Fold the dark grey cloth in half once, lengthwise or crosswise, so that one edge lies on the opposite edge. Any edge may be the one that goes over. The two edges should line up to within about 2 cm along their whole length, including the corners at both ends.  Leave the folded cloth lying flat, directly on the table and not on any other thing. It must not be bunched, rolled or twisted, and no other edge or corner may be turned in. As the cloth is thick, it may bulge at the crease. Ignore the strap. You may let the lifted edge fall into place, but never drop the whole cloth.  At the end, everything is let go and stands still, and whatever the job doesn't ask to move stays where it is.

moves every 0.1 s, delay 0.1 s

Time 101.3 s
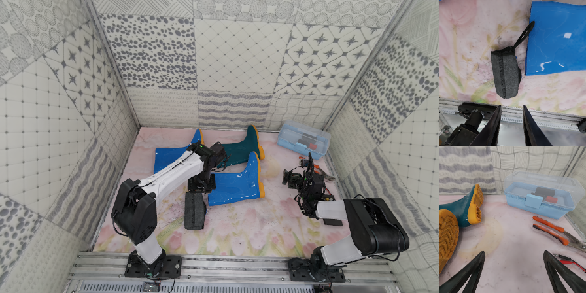C550 R599695380505540591600500494092 L488681342494600498600506507033

hold
hold
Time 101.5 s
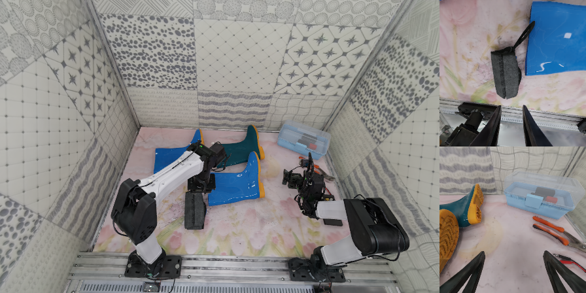C550 R599695380505540591600500494092 L488681342494600498600506507033

hold
hold
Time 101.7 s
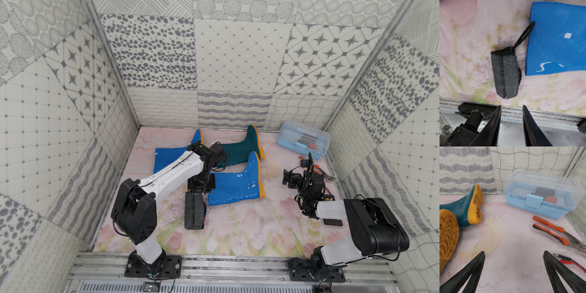C550 R599695380505540591600500494092 L487681342494600498600506507033

hold
hold
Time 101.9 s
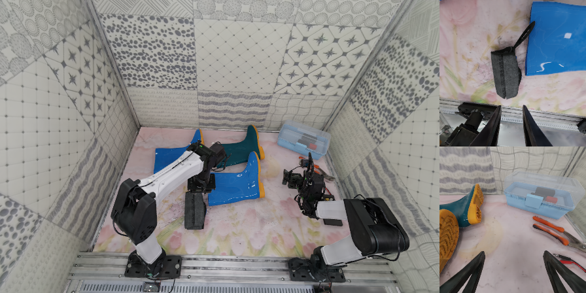C550 R599695380505540591600500494092 L487681342494600498600506507033

hold
hold
